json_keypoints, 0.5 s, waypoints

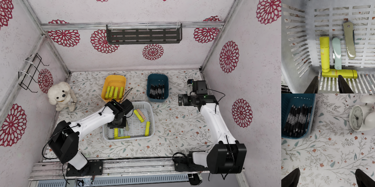R 339 -306 194, 56 0 -83, 1 -100 1, 91. L 222 124 101, 10 12 -99, 1 -99 -12, 33. Camera -113 1 951, 55 -3 -83, -4 -100 1
{"right": {"points": [271.4, -305.7, 293.8, 338.0, -250.3, 193.9, 339.2, -361.3, 194.8]}, "left": {"points": [209.7, 109.7, 219.8, 222.5, 97.8, 98.2, 222.1, 150.5, 104.6]}}

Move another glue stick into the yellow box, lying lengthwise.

{"right": {"points": [271.4, -305.6, 294.6, 337.9, -249.7, 194.7, 339.2, -361.6, 195.6]}, "left": {"points": [192.9, 117.9, 232.8, 208.4, 106.2, 111.4, 205.7, 159.3, 117.7]}}
